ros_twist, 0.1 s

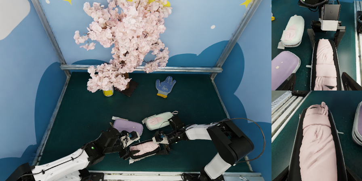R 167 -61 19, -23 81 -54, 96 27 -1, 81. L 156 50 103, 30 -79 -53, -94 -33 -2, 78. Camera -113 63 885, 62 -2 -79, 0 -100 2

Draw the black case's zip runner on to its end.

right_twist: {linear: {x: 0.000, y: 0.000, z: 0.000}, angular: {x: 0.00, y: 0.00, z: 0.00}}
right_gripper: {position: 0.072}
left_twist: {linear: {x: 0.067, y: -0.003, z: 0.003}, angular: {x: 0.67, y: 0.32, z: -0.10}}
left_gripper: {position: 0.060}
